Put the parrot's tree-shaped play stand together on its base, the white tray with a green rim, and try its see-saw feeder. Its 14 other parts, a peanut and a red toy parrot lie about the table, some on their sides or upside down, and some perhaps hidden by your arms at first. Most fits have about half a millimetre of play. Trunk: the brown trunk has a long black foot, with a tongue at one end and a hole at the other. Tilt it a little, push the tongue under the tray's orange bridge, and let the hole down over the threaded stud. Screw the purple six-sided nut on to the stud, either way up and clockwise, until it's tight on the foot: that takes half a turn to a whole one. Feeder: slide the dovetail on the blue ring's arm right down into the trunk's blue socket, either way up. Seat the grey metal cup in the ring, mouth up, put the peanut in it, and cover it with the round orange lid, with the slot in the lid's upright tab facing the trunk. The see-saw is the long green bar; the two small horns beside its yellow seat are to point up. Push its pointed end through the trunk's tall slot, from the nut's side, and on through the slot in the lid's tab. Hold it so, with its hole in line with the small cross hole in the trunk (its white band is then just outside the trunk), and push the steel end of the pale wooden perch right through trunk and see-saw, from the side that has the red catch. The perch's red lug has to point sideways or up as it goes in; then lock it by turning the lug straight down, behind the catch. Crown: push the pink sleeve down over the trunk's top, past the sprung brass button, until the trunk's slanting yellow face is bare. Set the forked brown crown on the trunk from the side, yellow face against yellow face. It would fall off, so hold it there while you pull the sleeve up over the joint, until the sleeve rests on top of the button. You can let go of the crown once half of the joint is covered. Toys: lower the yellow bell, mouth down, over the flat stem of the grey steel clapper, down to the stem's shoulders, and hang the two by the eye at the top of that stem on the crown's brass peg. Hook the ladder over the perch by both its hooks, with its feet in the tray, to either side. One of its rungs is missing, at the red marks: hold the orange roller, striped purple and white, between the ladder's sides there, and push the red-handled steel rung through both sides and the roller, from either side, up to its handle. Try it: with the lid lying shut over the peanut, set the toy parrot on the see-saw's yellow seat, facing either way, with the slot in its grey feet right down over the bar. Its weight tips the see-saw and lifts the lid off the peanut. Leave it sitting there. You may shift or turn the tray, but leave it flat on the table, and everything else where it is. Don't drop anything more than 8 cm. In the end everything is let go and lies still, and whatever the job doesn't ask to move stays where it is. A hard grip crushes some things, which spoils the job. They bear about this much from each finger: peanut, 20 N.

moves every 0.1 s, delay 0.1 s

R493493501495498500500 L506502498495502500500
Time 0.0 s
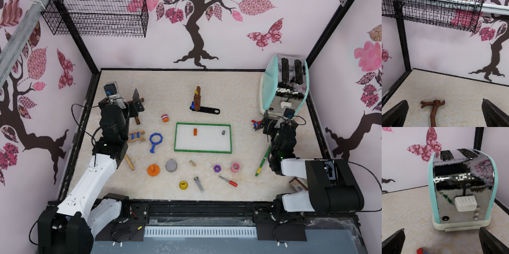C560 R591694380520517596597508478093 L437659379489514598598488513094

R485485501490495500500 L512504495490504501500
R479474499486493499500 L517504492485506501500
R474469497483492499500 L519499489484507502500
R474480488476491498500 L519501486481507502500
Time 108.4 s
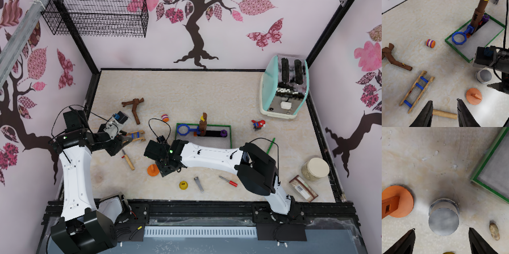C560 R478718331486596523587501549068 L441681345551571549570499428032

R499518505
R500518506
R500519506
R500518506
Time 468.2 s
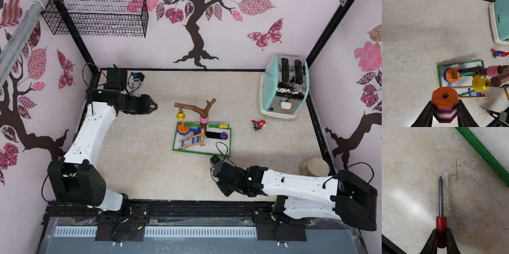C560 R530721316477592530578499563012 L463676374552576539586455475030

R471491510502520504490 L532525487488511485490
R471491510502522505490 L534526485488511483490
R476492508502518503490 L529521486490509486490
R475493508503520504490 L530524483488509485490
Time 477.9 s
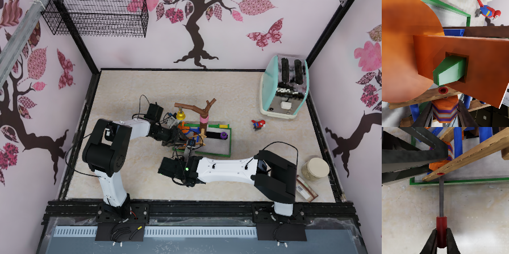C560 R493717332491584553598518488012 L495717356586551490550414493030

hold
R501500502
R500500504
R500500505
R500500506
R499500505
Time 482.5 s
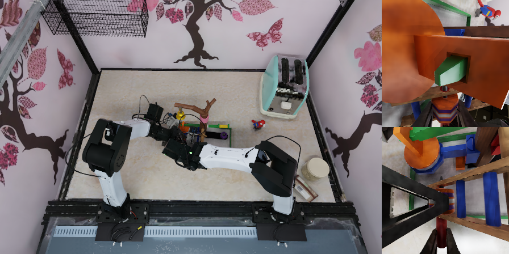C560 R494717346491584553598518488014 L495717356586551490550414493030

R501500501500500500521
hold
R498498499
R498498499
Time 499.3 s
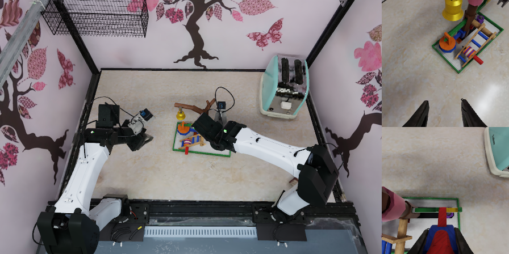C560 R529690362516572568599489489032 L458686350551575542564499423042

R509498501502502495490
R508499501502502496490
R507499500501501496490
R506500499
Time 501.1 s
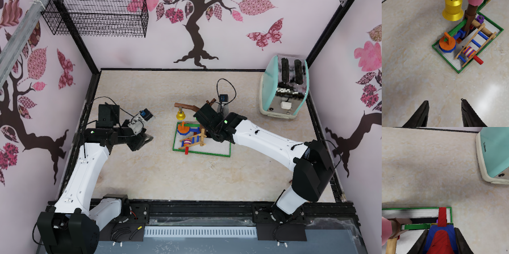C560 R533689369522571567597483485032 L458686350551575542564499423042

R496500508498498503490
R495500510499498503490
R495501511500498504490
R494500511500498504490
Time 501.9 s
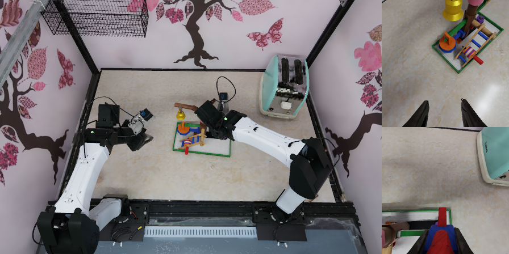C560 R534690371523572566597482486032 L458686350551575542564499423042

R494497505500499504490
R494498505500499504490
R495497505500499504490
R495496504500499503490
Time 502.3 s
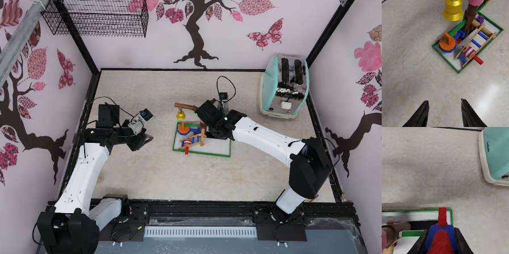C560 R533691371522573565598483487032 L458686350551575542564499423042

R496496503
R497497502
hold
hold
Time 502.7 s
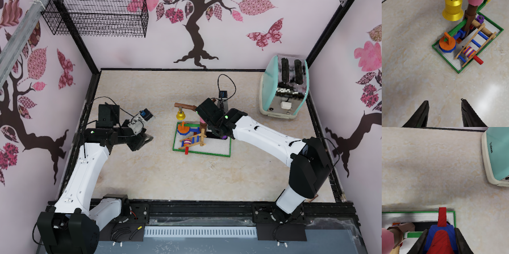C560 R532690372519573566598486487032 L458686350551575542564499423042

hold
R502500500501501499490
R502500500
R502500500
R502500500
R502500500
R502500500
R502500500
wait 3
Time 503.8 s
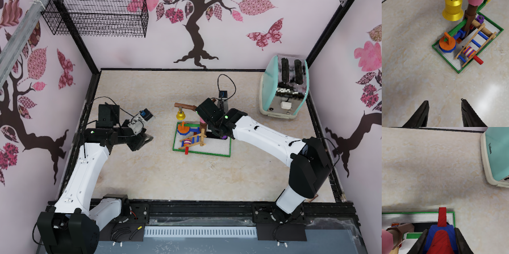C560 R532689373520572566598485487032 L458686350551575542564499423042

hold
hold
R500502499
hold
hold
R501502499
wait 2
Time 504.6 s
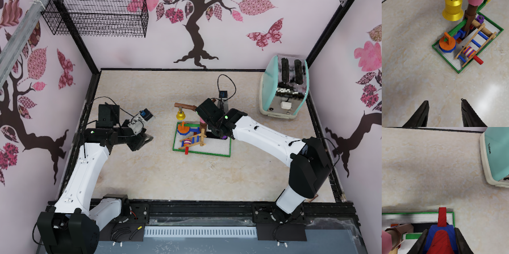C560 R533690373520572566598485487032 L458686350551575542564499423042

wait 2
R500502500
R501504499
R501505499
R501505500
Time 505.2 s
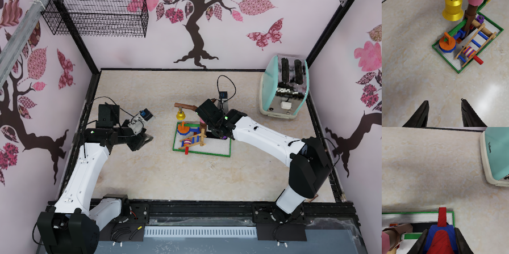C560 R533691372521572566598484487032 L458686350551575542564499423042

R500503501
R500503501
R500504501
R500504501
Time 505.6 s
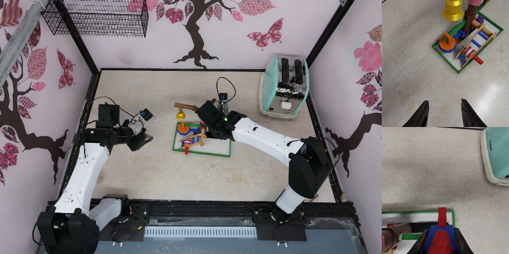C560 R533693372521572566598484487032 L458686350551575542564499423042

R500503501
R500504501
R500505501
R500505501
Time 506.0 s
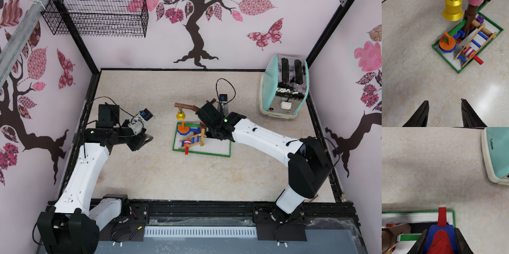C560 R533694372521572566598484487032 L458686350551575542564499423042

R500503501
hold
hold
hold
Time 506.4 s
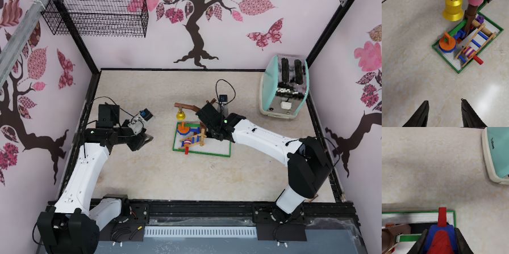C560 R533695372520572566598485486032 L458686350551575542564499423042

R501500500501499500490
R501498501502499500490
R501497501503498500490
R500492503505498501490
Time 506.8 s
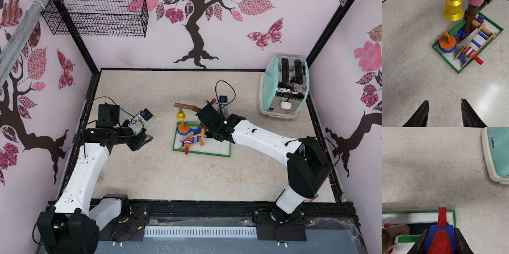C560 R533696372520572567598485486032 L458686350551575542564499423042

R500491502504498501490
R499489502503498501490
R499487502503499502490
R499487501503499502490
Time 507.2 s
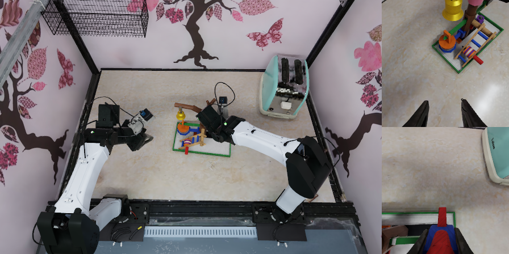C560 R534697372521571567598484487032 L458686350551575542564499423042

R499487501503499502490
R499488501503499502490
R499489501502499502490
R499493500
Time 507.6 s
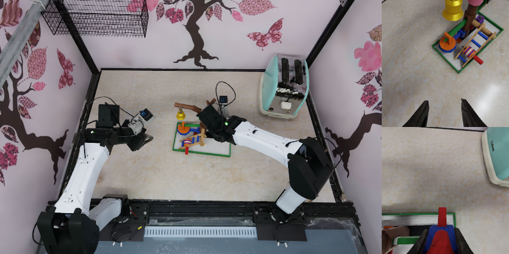C560 R534695373519570569598485487032 L458686350551575542564499423042

R500497500
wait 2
R500501500
R501504499
R501505500
R501507500
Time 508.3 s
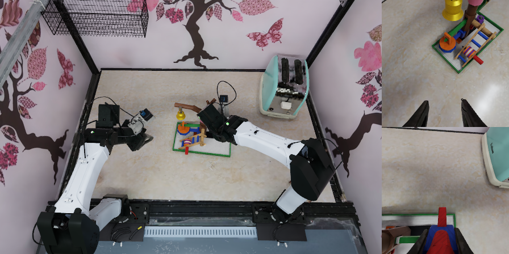C560 R533694373519569570598486488032 L458686350551575542564499423042

R501508500
R501508500
R501509500
R501509500
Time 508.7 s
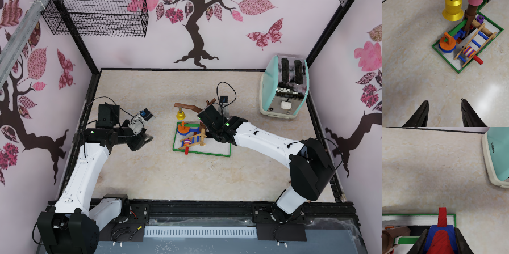C560 R534695373519569570598486488032 L458686350551575542564499423042

R502509500
R501507500
R501506500
R501505500
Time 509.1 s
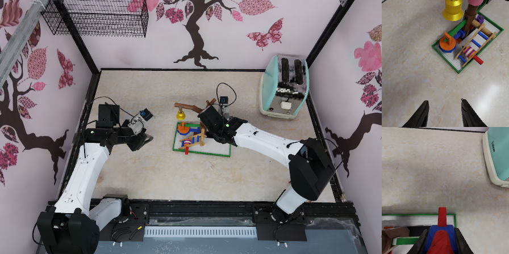C560 R534696373519569570598486488032 L458686350551575542564499423042

R501505500
R501505500
R500504500
R500503500
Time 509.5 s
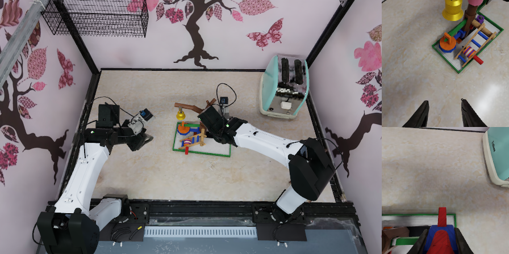C560 R534697373518569570598486488032 L458686350551575542564499423042

R500503500
R500503500
R500503500
R500503500
R500503500
R500502500
R500502500
R500502500
R500502500
R500502500
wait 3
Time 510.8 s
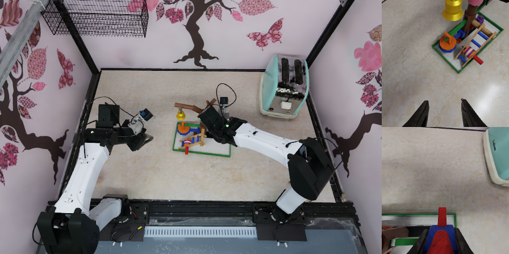C560 R534697373519570569598486488032 L458686350551575542564499423042

hold
R499497500
R499495500
R499492500
R498490500
R498487500
R497485501
R498486501
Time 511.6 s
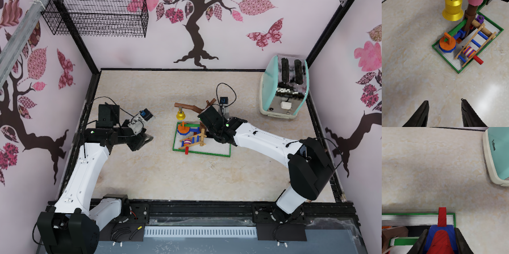C560 R534697373519570569598485488032 L458686350551575542564499423042

R500488500
R500493500
R500495500
R501498500
R501500500
R501502500
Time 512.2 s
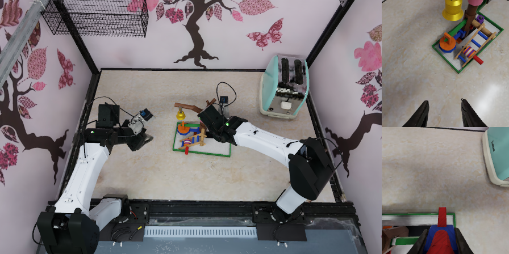C560 R534696373519570569598485488032 L458686350551575542564499423042

R501503500
R501502500
hold
hold
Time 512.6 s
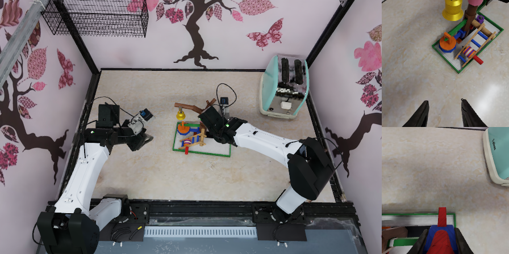C560 R534698373519570569598486488032 L458686350551575542564499423042

hold
hold
hold
R500498500
R500498500
R500498500
R500498500
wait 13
R501501500501500502490
R501503500501499505490
R501505500501499507490
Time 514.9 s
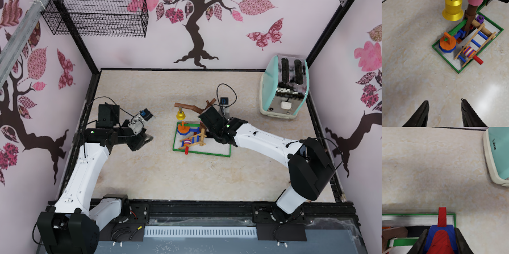C560 R534698373518570570598487488032 L458686350551575542564499423042

R501506501501499508490
R500506501501499508490
R500507501501499509490
R500507501501499509490
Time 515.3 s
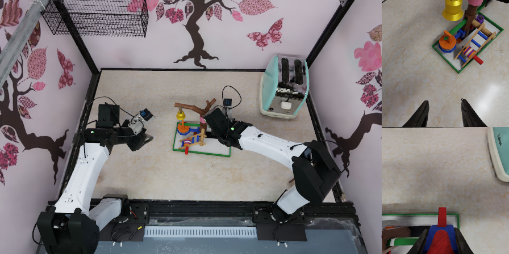C560 R535699373512570571599495488032 L458686350551575542564499423042

R500507501501499509490
R499506502501499509490
R499507501501499509490
R499507501501499509490
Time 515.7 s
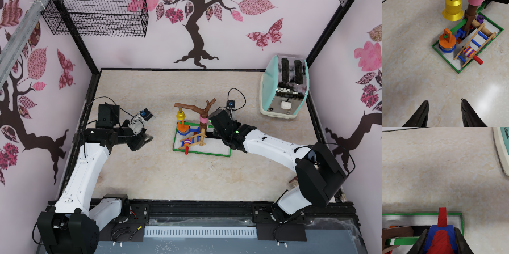C560 R536701373505570572599504489032 L458686350551575542564499423042

R499507501501500509490
R499507501501500509490
R499507501500500510490
R499508501500500510490
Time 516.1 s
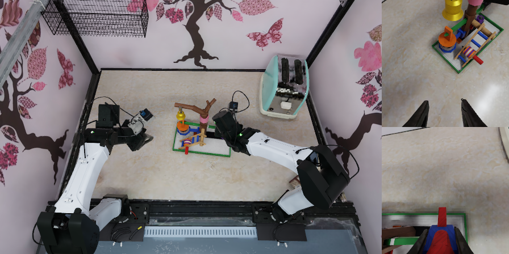C560 R536703373499569572599512490032 L458686350551575542564499423042

R498508501500500510490
R498508501501501510490
R498508501501501510490
R498507501501500511490
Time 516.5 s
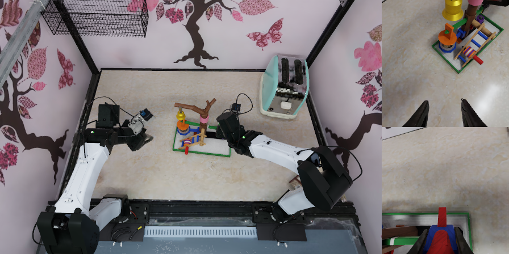C560 R536705373493568573597520490032 L458686350551575542564499423042

R498507501500500511490
R498507501500500511490
R497507501500500510490
R497506501500500508490
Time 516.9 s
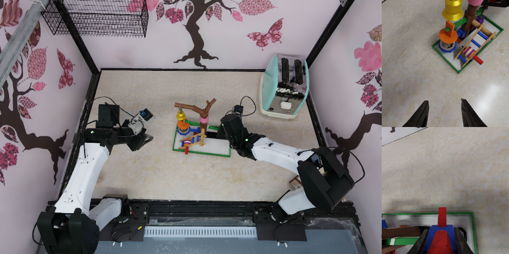C560 R536707373486566573595530491032 L458686350551575542564499423042

R497503501500501505490
R498502501500501504490
R498502501
R498502501
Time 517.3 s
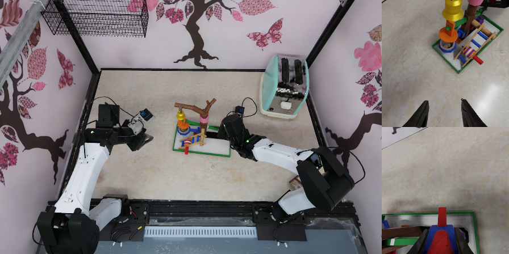C560 R536708373484566574594533490032 L458686350551575542564499423042

R498501501
R498501501
R498501501
R498500501
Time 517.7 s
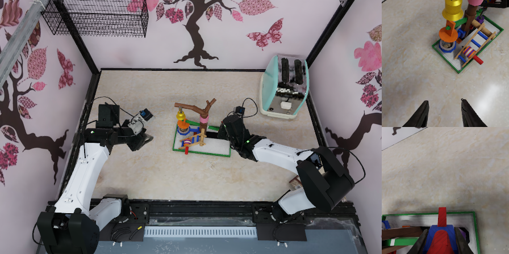C560 R536708373484566574593535490032 L458686350551575542564499423042

R498501500
R498500501
hold
hold
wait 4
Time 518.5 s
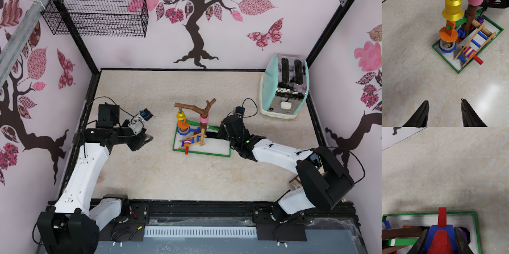C560 R536709373483566574593535490032 L458686350551575542564499423042

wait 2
R499499500500500500527
R499499500500500500527
R500499500500500499524
R501501499499500499505
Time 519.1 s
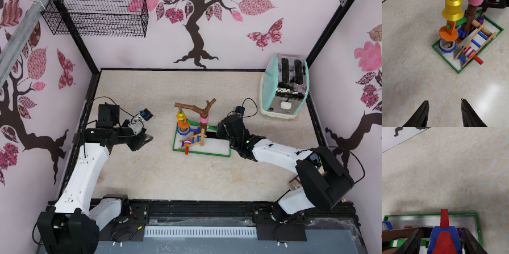C560 R535708373483565574593536490055 L458686350551575542564499423042

R502502499
R502502499
R501502499
R503498493
R504494487
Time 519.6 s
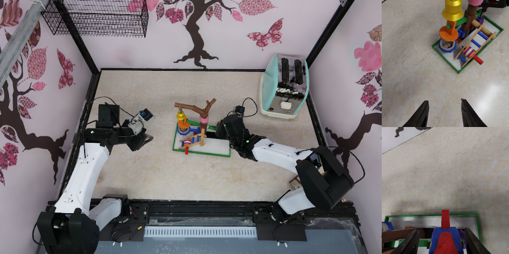C560 R535708373483565574593536490057 L458686350551575542564499423042

R507485482
R509476480
R511472481
R514475483
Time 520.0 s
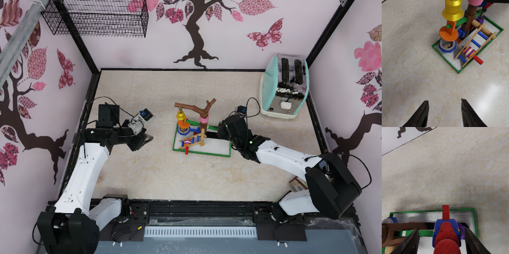C560 R536703370482565574593537490057 L458686350551575542564499423042

R513479487498501498500
R512480491
R511482494
R511484494
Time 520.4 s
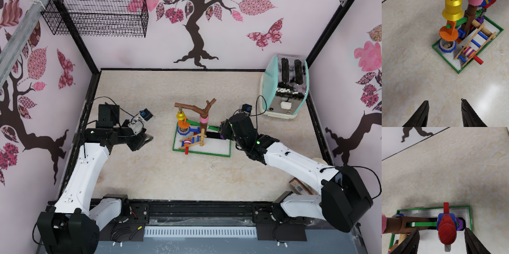C560 R539695367483565574593536490057 L458686350551575542564499423042

R511485495
R510486495
R508486495
R507486495
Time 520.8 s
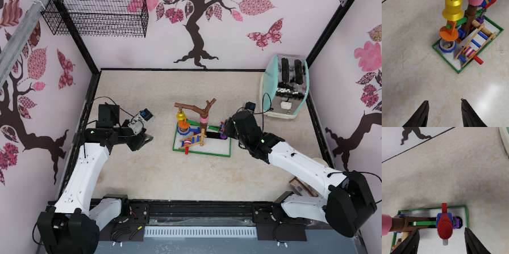C560 R541692366484566574593536488057 L458686350551575542564499423042

R507486495
R507486495
R507486494
R507486494
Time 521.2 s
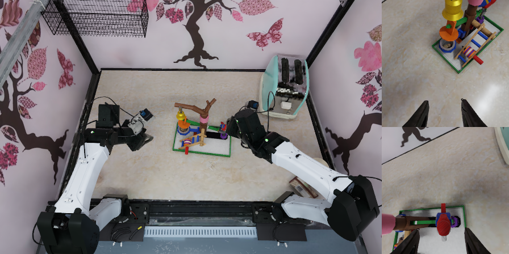C560 R543688365485566574593535488057 L458686350551575542564499423042

R505489495
R503492496
R502496497
R501496497
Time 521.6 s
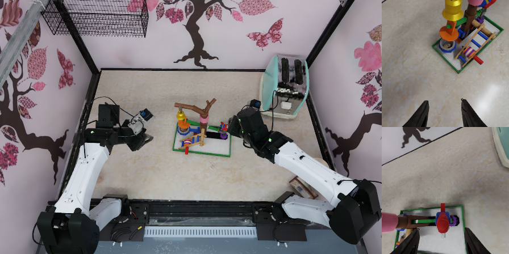C560 R544686365485566573593535488057 L458686350551575542564499423042

R501495498
R501495498
R501495499
R501496499
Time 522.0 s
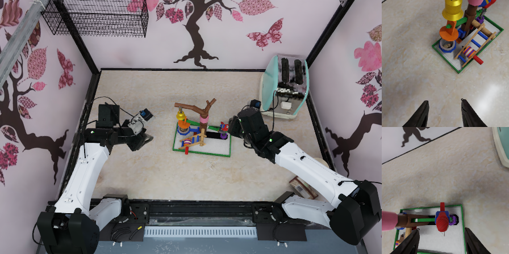C560 R544686364484566573593535489057 L458686350551575542564499423042

hold
hold
hold
hold
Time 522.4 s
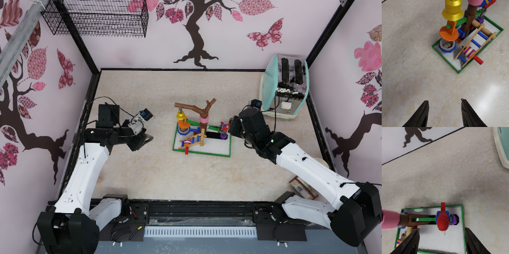C560 R544685364483566573593535490057 L458686350551575542564499423042

hold
hold
hold
hold
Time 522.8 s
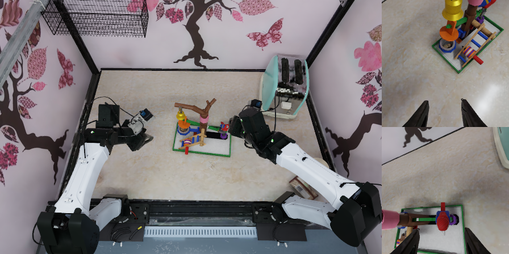C560 R544685364483566573593535490057 L458686350551575542564499423042

hold
hold
hold
hold
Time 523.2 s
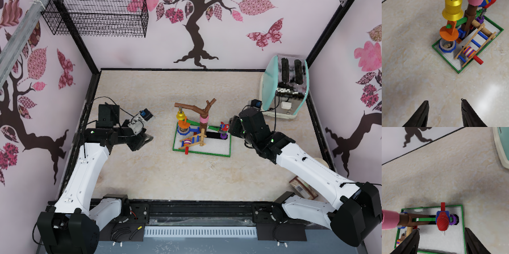C560 R544685364483566573593535490057 L458686350551575542564499423042

hold
hold
hold
hold
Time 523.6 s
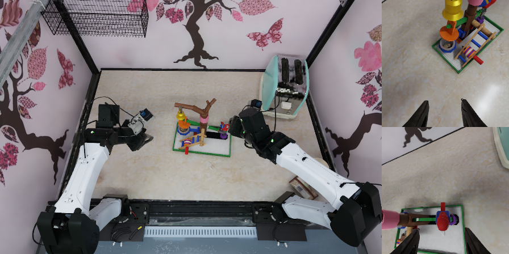C560 R544685364483566573593535490057 L458686350551575542564499423042

done
